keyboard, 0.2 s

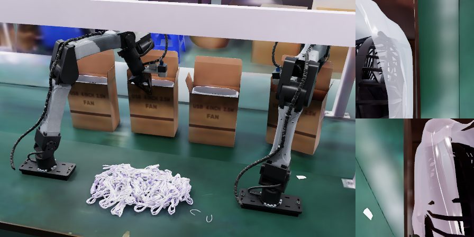R 426 637 1112, -17 98 13, 54 -2 84, 3. L -114 654 1230, 40 91 -11, -21 -2 -98, 2. Camera 869, 0 54 84, 100 0 0

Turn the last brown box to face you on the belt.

R> a2 f1 s2 i2 q7 l1 x2 L> x2
